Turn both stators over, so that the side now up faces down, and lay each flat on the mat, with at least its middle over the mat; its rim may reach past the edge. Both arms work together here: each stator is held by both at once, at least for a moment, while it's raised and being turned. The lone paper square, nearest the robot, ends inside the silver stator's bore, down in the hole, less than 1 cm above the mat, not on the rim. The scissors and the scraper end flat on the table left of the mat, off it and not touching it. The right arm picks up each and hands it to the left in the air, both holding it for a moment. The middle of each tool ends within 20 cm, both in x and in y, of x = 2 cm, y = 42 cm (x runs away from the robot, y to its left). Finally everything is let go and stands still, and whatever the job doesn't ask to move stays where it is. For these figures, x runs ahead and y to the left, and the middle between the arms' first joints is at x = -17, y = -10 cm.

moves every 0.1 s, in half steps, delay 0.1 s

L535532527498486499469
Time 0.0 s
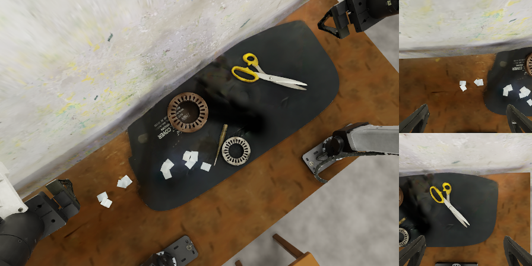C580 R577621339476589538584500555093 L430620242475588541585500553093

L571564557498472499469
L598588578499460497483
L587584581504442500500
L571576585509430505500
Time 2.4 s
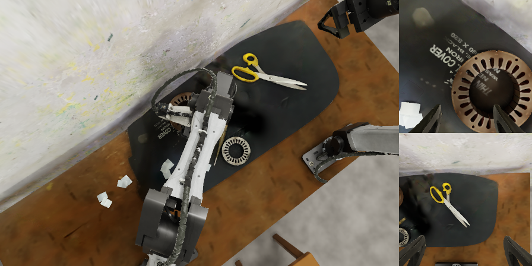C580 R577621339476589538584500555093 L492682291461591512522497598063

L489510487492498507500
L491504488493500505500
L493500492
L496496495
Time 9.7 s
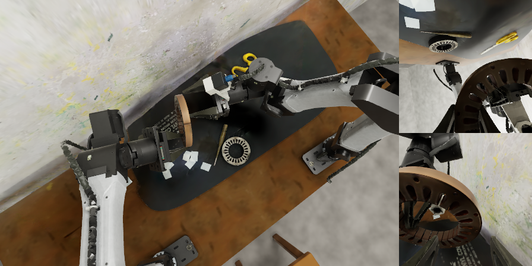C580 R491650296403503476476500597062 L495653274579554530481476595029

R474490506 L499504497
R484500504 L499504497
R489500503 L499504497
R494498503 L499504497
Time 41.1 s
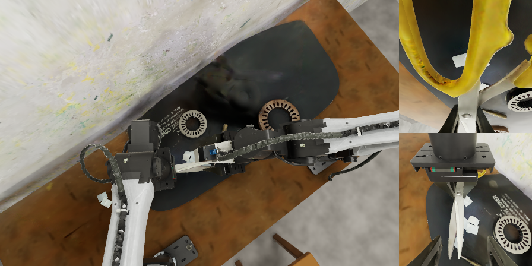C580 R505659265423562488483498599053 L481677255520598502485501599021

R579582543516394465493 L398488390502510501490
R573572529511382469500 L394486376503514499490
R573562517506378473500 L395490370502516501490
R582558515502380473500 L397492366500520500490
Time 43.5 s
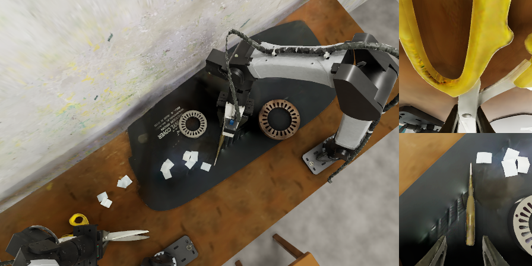C580 R524684288485579441403502526044 L437686209522598502491500600021

R496496500
R497496501
R497498501
R497498501
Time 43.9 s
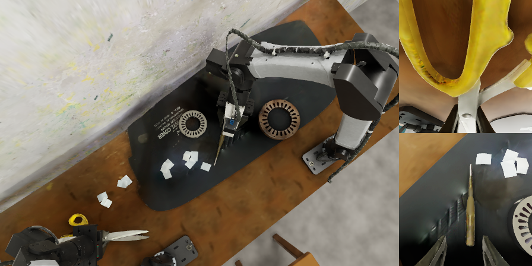C580 R524684288485579440404502526044 L437686209521598502491500600021

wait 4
R490512501 L501514498
R483528502 L501530498
R483536502 L501536498
R487544499 L496536500
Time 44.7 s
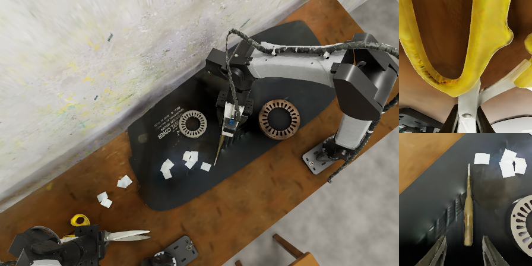C580 R523686289484579441404500526044 L438689208522598502491500600021

R491540499 L492530502
R494534499 L491526504
R494526499 L494520503
R495522497 L494516503
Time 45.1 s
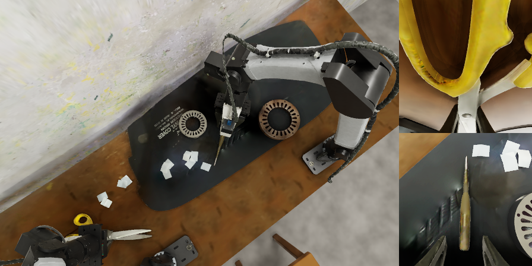C580 R522689289484579441404500526044 L438692208521598502490500600021

R495520497 L496512502
R498518496 L499510502
R499518495 L500508500499500497524
R499518495 L500506500498500496524
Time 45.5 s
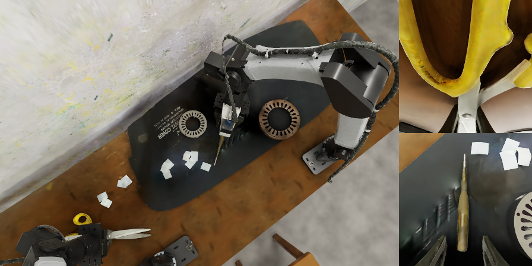C580 R522690289483579441404499526044 L437693208520598502490499600022

R499518495500500496460 L500484500499500497521
R500516496500500496460 L500462500
R500506496499500497478 L504426514498496499500
R497504498503498499489 L504396530499492502500
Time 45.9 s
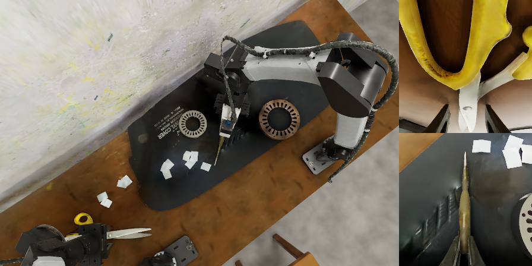C580 R522691289484579440404501527012 L437691208522598502490500600044

R497484498503498499489 L516388567499480502495
R497462498503498499489 L534394596499470497495
R482432492503504499490 L551408622498456492500
R468404488503510499490 L556414634499444490500
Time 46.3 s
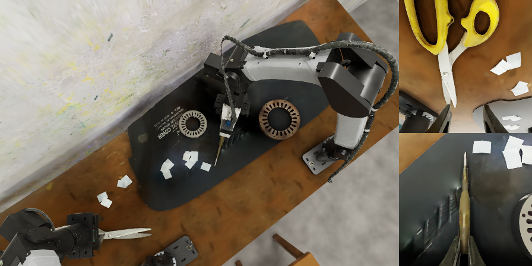C580 R522690289485579440404501527012 L437676220517599503487499599040

R427404474503526502490 L554416642499436490500
R396412460502542501490 L550420645497432489500
R363432446500558500490 L546438631497436489500
R336448444499568502490 L544456616497440489500
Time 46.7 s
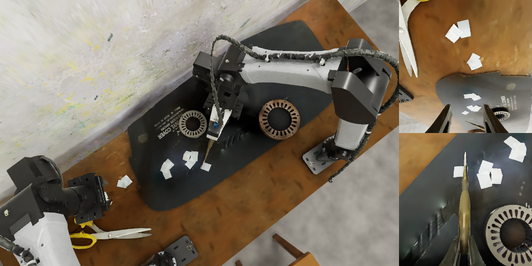C580 R512681284480580443407502536012 L444663244516598508468498595040

R319452450501576505490 L537492575496452491500
R309462458501582505490 L529520549496462491500
R319474469502580504490 L517526526499474495500
R331480476502576504490 L512524519500484496500
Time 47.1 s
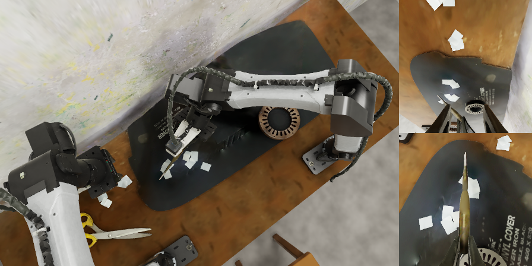C580 R489675272465580451421503562012 L449662256516598509450500587040

R371478492503562506490 L509514512502490497500
R406476503504548509490 L507508511502494497500
R441476514504532509490 L507504508
R455476518506520510490 L509502508
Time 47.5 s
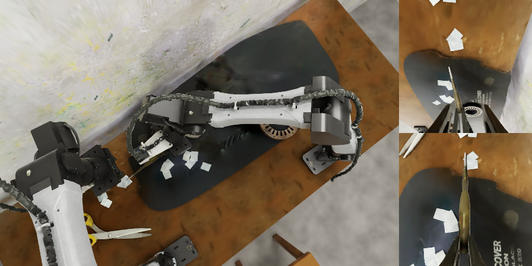C580 R473676268456582462441506580011 L449664257516598510446500584040

R461476515505512512490 L510502506
R465478512506508513490 L509502505
R469478510506506513490 L509502505
R469478510506506513490 L505502503
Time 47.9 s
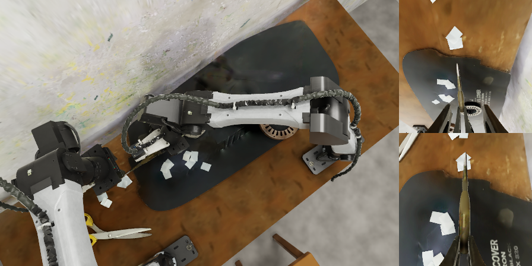C580 R472676269455582464444506582011 L450664258517598511445500584040

R472480509505504512490 L503502502
R479486504504502509490
R488494500
hold
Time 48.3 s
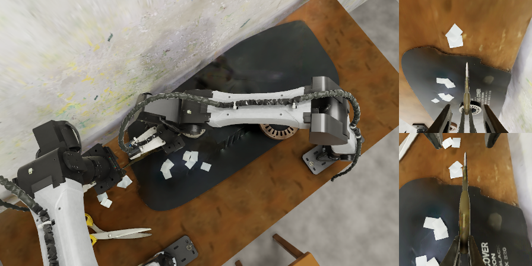C580 R468673270451580467445501584011 L450664258518598511445501584040

hold
hold
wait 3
L501528503503502499500
L501554505504502498500
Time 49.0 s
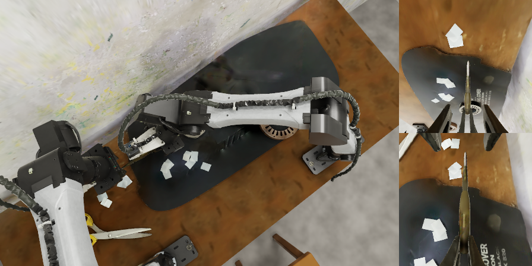C580 R468673270450580467445500584011 L450665258518598511445501583040

L503564506
L502554517507502500500
L499534522510502503500
L499524522510502503500
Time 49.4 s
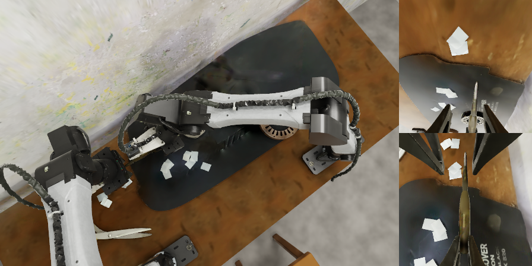C580 R468673270450580467445500584011 L452674257520598509445504584040

L497514517508500502500
L497510512
L498504508
L499500506
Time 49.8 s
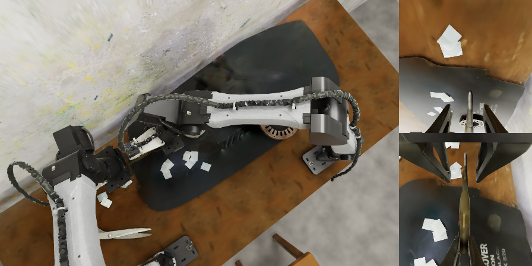C580 R468673270450580467445500584011 L452677259519597512446501584040

L500500504
hold
hold
hold
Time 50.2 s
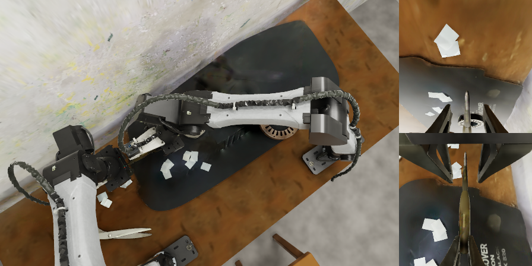C580 R468673270450580467445500584011 L452677259519597513446500584040

hold
hold
L500498500500500500461
L498498499500500500461
L500498500500500500482
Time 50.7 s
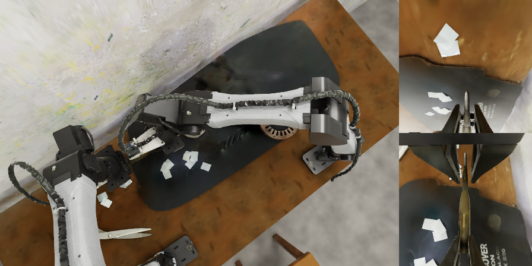C580 R468673270450580467445500584011 L452677259519597513445500584012

L500500500500500500494
L500500500500500500494
L500500500500500500494
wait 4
R503496502500500500529
R505494503500500500530
R518476508499502497523 L493500496
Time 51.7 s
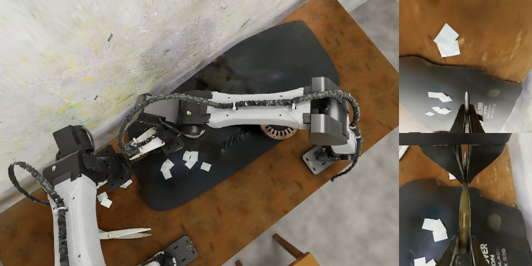C580 R468673270450580467445501584039 L452677259519597513445500584006

R532460516499504497500 L488500493
R556454514503520488500 L467498481500498500494
R578446508505534480500 L445498471499496502494
R597456496508558466512 L409496454497488501494
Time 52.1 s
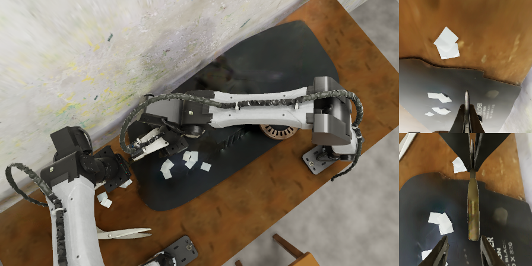C580 R473673270455583467447505585040 L449677258519597513444499583006

R607476483511574453512 L385494447496484502494
R617504473513586443507 L361488445496478502494
R626524478513594434500 L349482445497476505494
R631530490516598433500 L367494450497480505494
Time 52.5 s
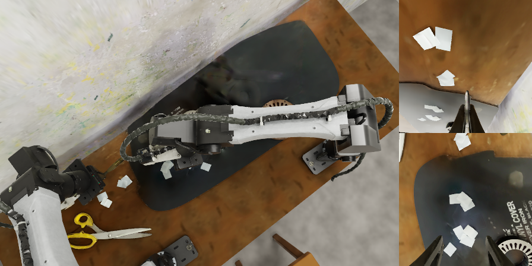C580 R489672262471594483480511597052 L427677250517597515431501572006

R629526496518598434500 L393510454497486505494
R606534504518584446500 L440532468496496502494
R586546508516570456500 L466546483
R554556515514548471500 L480538495499504506494
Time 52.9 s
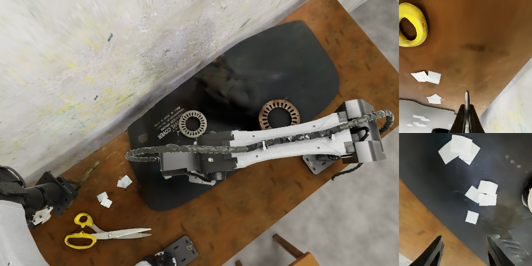C580 R503675257492599493516508598052 L415681244517597516425502566006

R536566518513530482500 L486530496499502506494
R523552520511518488500 L487516495499502506494
R509534517511510497500 L486508496499502506494
R498514515509506501500 L490504494
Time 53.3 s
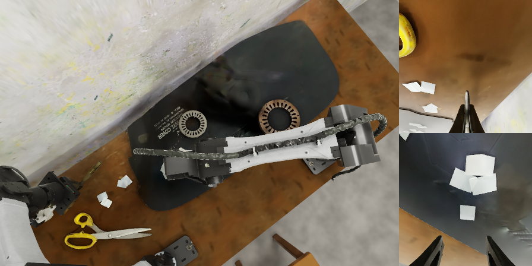C580 R509683258502600496531503595052 L415685244516597516425501566006

R500508516509504501500 L491504492
R503506515510504499500 L493504492
R503506515510504499500 L493504492
R503506515510504499500 L493504492
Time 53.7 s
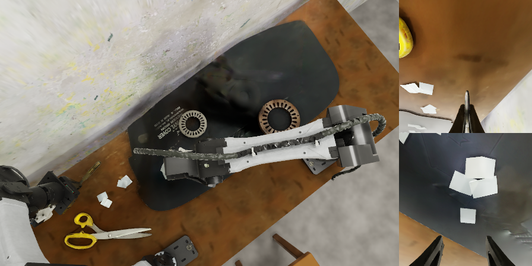C580 R508684258501600496532503595052 L414685245515598516426501567006

R504506514508502498500 L495504493
R504506509505502499500 L496502495
R504506505
R505504503
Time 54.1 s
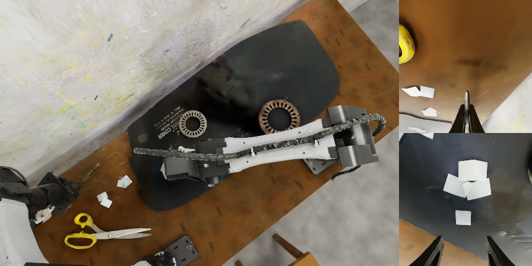C580 R509685259502600500533500594052 L413685244514598515426501567006

hold
hold
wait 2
R493514496500496500500 L501514503
R487528495500494500500 L501530503
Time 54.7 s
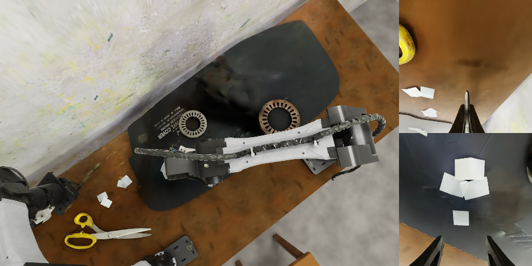C580 R509685260502600500533499594052 L413686244514598515426501567006

R487536495500494500500 L501538503
R487536495499494502500 L501538503
R491526495499494502500 L497526505
R493518496498494503500 L494518506
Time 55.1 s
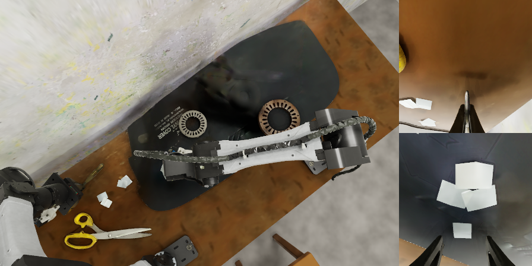C580 R508690259503600500533499594052 L414691243515598514426502567006

R493512496499494502500 L497512505
R497508498 L498510503
R495506497 L501506503
R495506497 L501506503
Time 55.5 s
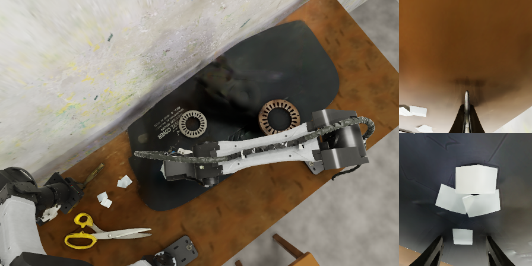C580 R508692259502600500533499594052 L413693244514598514426501567006

R495506497 L502504501500500500523
R495508497 L501502503500500500523
R497508498 L501482503502500501518
R497508498 L498460503
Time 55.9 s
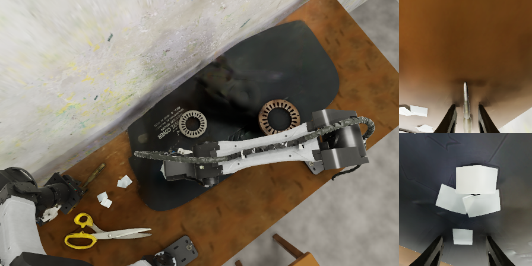C580 R508692259502600500532499595052 L414693243515598514426501567028

R498508496 L499416502
R499510497 L498374503
R499510497498498499462 L498352503
R499510497498500499462 L505350499
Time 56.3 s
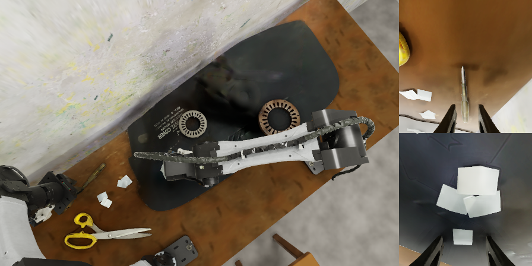C580 R507692259502600500531499595043 L412684244514598515426501567028

R502508501501500498479 L517392491499500497540
R503506502501502498494 L523432488497500494540
R504484500499502497494 L524464486497500494540
R504464500499502497494 L517472491498500496526
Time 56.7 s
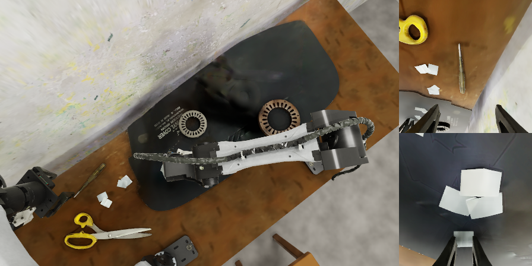C580 R507692259502600500530499595021 L412670245514598515426500567072

R497434512498502499504 L508474498502500501517
R491404527500504500500 L503474499
R480398570499510502500 L502476501
R475408610499516502500 L502476501
